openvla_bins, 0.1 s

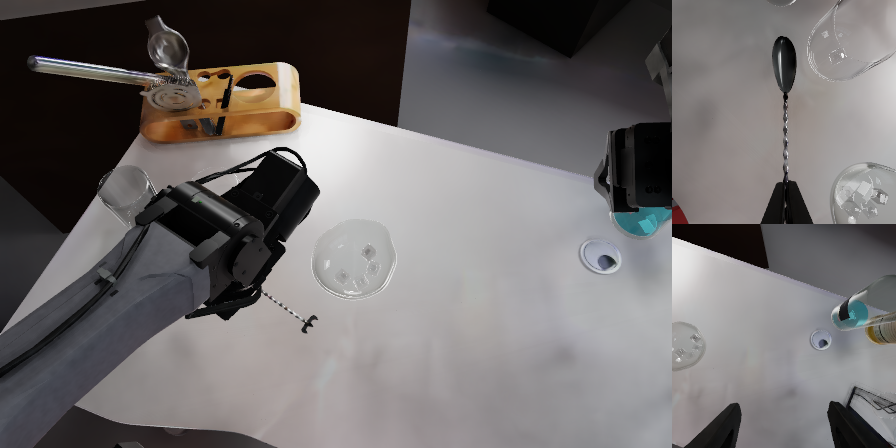R 284 -43 479, 3 2 100, 100 -1 -3, 64. L -126 59 636, -20 16 97, 61 -75 25, 4. Camera 718, -4 -47 -88

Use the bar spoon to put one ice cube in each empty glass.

128 128 128 128 128 128 178 127 141 140 129 120 134 0
